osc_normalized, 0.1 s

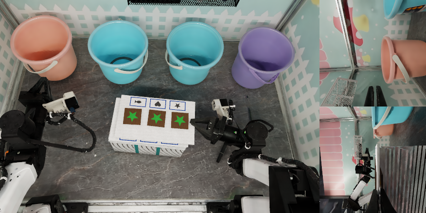R 269 -147 170, 34 94 0, -1 0 -100, 3. L 371 325 240, 100 0 -3, -3 2 -100, 0. Camera 3 -1 873, 42 -4 -91, -1 -100 5

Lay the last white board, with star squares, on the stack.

[-0.002, 0.000, -0.003, 0.000, 0.000, 0.000, 1.00, 0.000, 0.000, 0.000, 0.000, 0.000, 0.000, 1.00]
